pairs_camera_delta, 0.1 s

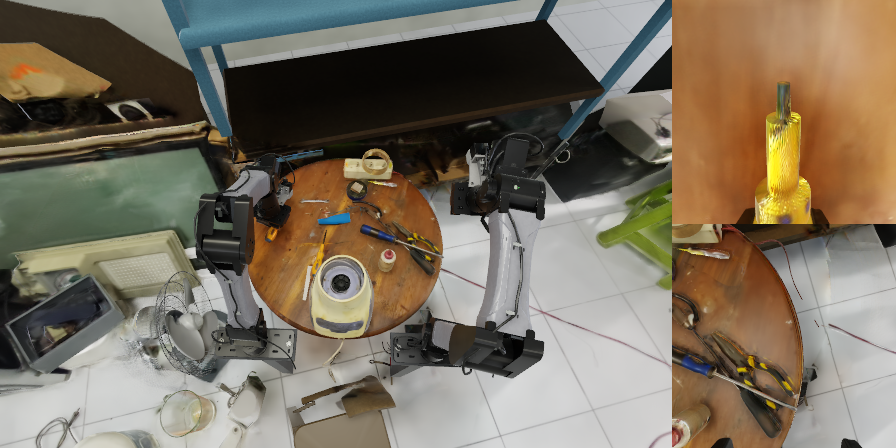R 294 -54 793, 2 -3 100, 100 3 -2, 51. L -184 5 1059, 2 48 88, 93 31 -19, 24. Camera 958, -1 -46 -89

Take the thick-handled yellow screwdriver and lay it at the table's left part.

R: position x=+0 y=+0 z=+0 rotation rx=+0.0 ry=+0.1 rz=+0.0 grip=+1 | L: position x=-3 y=-1 z=+0 rotation rx=+0.3 ry=-0.5 rz=+1.0 grip=-19
